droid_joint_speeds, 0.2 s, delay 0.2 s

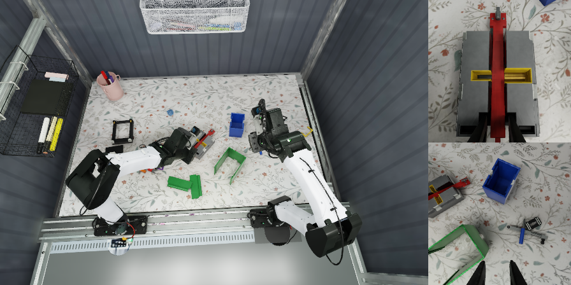R joints 18 60 61 -57 1 0, 255 -228 206, 53 16 -83, 29 -96 0, 26. L joints -44 98 51 -6 -2 -3, 298 20 44, 45 -39 -80, -65 -76 1, 22. Camera -146 -48 965, 46 -3 -89, -5 -100 0

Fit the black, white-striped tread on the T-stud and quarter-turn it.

[-0.18, 0.39, 0.10, 0.03, 0.00, 0.41, 0.57, -0.02, -0.27, 0.14, -0.37, -0.03, -0.02, 0.77]
